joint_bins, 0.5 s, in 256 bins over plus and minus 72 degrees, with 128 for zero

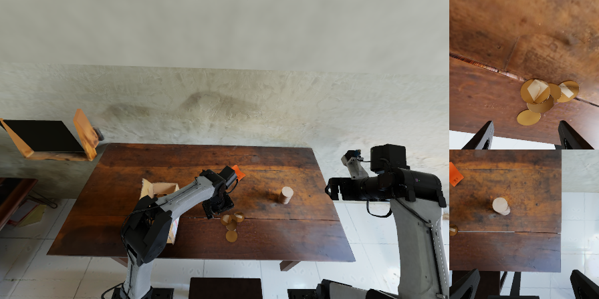R joints -12 77 98 -85 -5 -11, 275 -353 315, 45 0 -89, 0 -100 0, 95. L joints -39 115 90 -62 6 -64, 297 46 84, -1 -13 -99, 42 -90 11, 67. Camera -49 47 867, 67 -2 -74, 0 -100 3

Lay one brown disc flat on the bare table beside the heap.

128 128 128 128 128 128 255 128 133 130 129 132 124 178
